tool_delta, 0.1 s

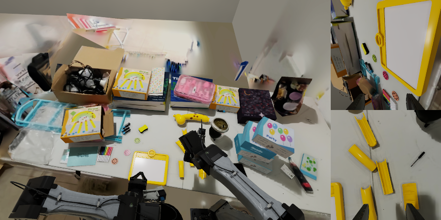R 159 714 308, 12 87 48, 97 -1 -24, 45. L -85 748 205, 6 58 81, -10 81 -58, 50. Camera 849, 2 79 62, 100 -3 0

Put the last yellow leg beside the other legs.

R500500500500500500501 L504490490499502498501
